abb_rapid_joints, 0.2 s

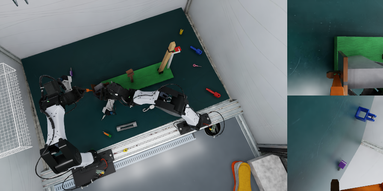R joints 51 124 73 22 -8 -109, 348 162 70, 44 76 -47, 0 52 85, 70. L joints 3 95 70 -42 35 -10, 374 230 130, 34 -56 -76, -1 -81 59, 13. Camera 9 12 1093, 23 -8 -97, -34 -94 0
T_ROB_R: MoveAbsJ [50.7,123.7,73.5,21.8,-8.1,-109.2], vmax, fine, tool0;
T_ROB_R: g_MoveTo 69.7;
T_ROB_L: MoveAbsJ [3.2,95.2,69.5,-42.5,35.0,-9.7], vmax, fine, tool0;
T_ROB_L: g_MoveTo 13.0;

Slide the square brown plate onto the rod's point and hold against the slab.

T_ROB_R: MoveAbsJ [50.7,123.5,73.3,22.5,-8.5,-109.1], vmax, fine, tool0;
T_ROB_R: g_MoveTo 28.6;
T_ROB_L: MoveAbsJ [2.9,95.4,69.3,-41.9,35.0,-9.9], vmax, fine, tool0;
T_ROB_L: g_MoveTo 0.0;
